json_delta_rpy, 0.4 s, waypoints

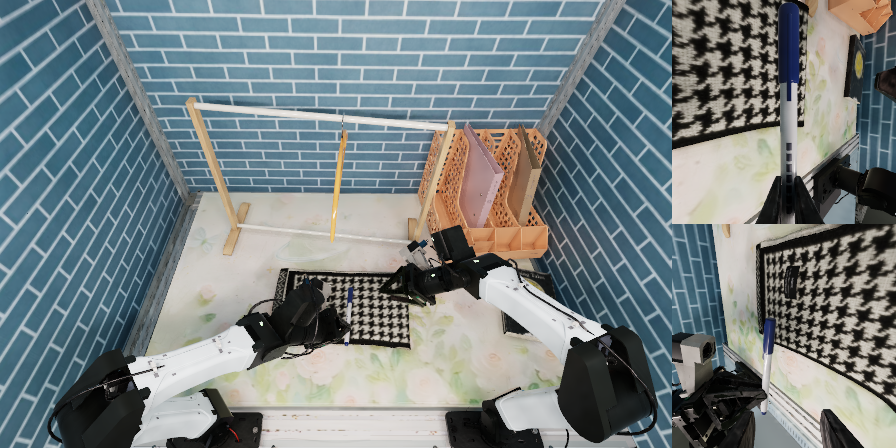R 259 -86 174, 10 76 -65, 2 -65 -76, 42. L 190 22 130, 31 -70 -64, -3 -68 73, 9. Camera -132 53 881, 65 -1 -76, 0 -100 1

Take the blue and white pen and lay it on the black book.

{"right": {"position": {"x": -9.8, "y": 18.5, "z": 10.0}, "rotation": {"roll": 5.1, "pitch": 4.9, "yaw": 3.2}, "grip": 0.45}, "left": {"position": {"x": 16.4, "y": -26.7, "z": 24.3}, "rotation": {"roll": -7.6, "pitch": -2.1, "yaw": 6.3}, "grip": 0.00}}
